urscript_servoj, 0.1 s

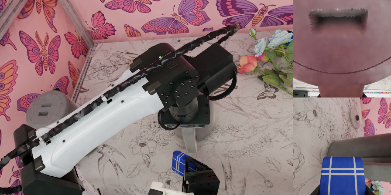R joints 92 87 53 -17 54 -24, 128 51 153, 79 39 -47, 55 -13 82, 51. L joints -52 101 106 -88 -9 -53, 231 53 215, 19 0 -98, 3 -100 0, 34. Camera -2 4 700, 50 27 -82, 14 -96 -23
servoj([1.5973, 1.5159, 0.9191, -0.2943, 0.9375, -0.4173]) # right
rq_move(113) # right
servoj([-0.9123, 1.7712, 1.8478, -1.5324, -0.1628, -0.9321]) # left
rq_move(160) # left

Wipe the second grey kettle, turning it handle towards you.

servoj([1.5994, 1.4605, 0.9716, -0.3018, 1.0619, -0.6357]) # right
rq_move(226) # right
servoj([-0.9050, 1.7798, 1.8553, -1.5287, -0.1504, -0.9303]) # left
rq_move(255) # left
